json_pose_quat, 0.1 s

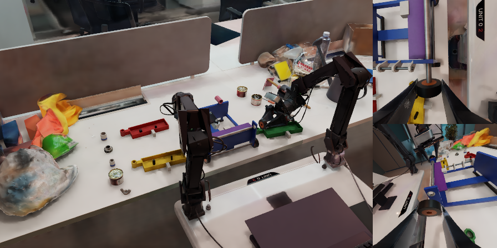R 213 -113 110, -11 94 -33, 96 2 -26, 43. L 208 185 109, 9 -42 -90, -100 -1 -9, 44. Camera -663 619 930, 73 -32 -60, -40 -92 0
{"right": {"position": [0.213, -0.113, 0.110], "rotation": [0.482, -0.622, -0.528, -0.319], "gripper": 0.043}, "left": {"position": [0.208, 0.185, 0.109], "rotation": [0.119, 0.687, -0.693, 0.183], "gripper": 0.044}}

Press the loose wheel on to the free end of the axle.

{"right": {"rotation": [0.482, -0.623, -0.527, -0.318], "gripper": 0.028}, "left": {"position": [0.206, 0.171, 0.109], "rotation": [0.128, 0.688, -0.690, 0.185], "gripper": 0.028}}
